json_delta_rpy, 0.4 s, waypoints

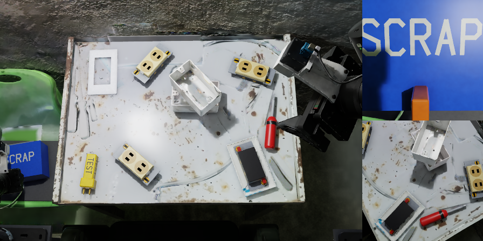R 220 -169 936, 27 51 -82, 88 -47 0, 95. L 192 530 360, 30 4 -95, 15 -99 1, 34. Camera -1 -8 1504, 31 4 -95, 1 -100 -3

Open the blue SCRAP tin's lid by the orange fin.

{"right": {"position": {"x": -0.1, "y": -0.1, "z": 0.2}}, "left": {"position": {"x": 2.5, "y": 1.1, "z": -9.8}, "rotation": {"roll": 0.8, "pitch": 0.5, "yaw": 0.3}, "grip": 0.36}}
